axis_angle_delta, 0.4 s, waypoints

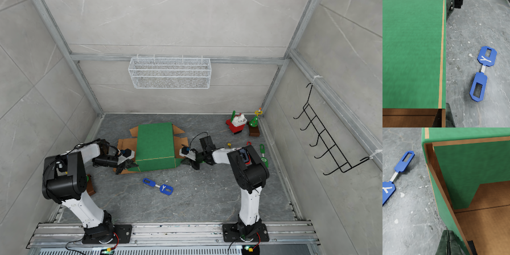R 329 -19 42, 3 85 -52, 100 -4 -1, 0. L 292 221 83, 10 -85 -52, -99 -12 0, 2. Camera -124 -42 876, 65 -2 -76, -1 -100 2

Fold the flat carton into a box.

right position: 3.6 2.5 -0.8; rotation: 0.95 -0.14 -0.29 2.7
left position: 0.2 0.0 -0.8; rotation: 0.39 -0.84 -0.39 1.3; gripper: 0.0
